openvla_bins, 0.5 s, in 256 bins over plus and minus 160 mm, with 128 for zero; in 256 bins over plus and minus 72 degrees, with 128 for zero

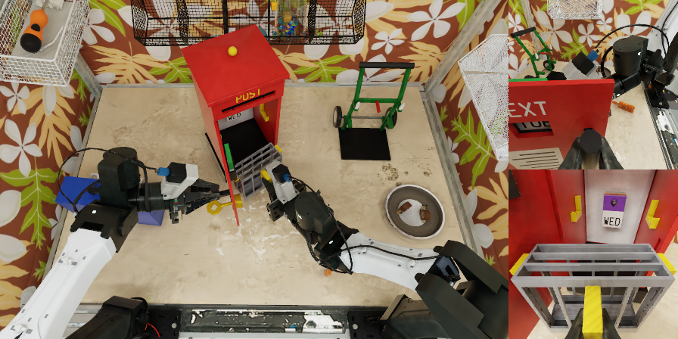R 33 26 776, -55 -59 60, 82 -52 24, 12. L -83 46 649, 97 -6 24, 17 88 -45, 16. Camera 855, -2 -45 -89

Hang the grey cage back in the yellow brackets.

119 113 135 128 128 128 1 128 128 128 128 128 128 3
